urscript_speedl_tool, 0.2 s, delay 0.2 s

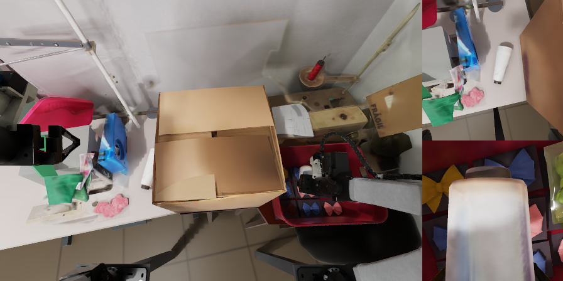R 365 720 176, 4 96 27, 99 0 -16, 61. L -319 338 168, 2 87 49, 100 -1 -2, 93. Camera 850, 0 89 45, 100 0 0

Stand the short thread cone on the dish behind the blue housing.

speedl(in_tool([0.031, 0.004, -0.130, 0.17, 0.09, -0.08]), a=5) # right
rq_move(201) # right
speedl(in_tool([0.000, 0.000, 0.000, 0.00, 0.00, 0.00]), a=5) # left
rq_move(0) # left
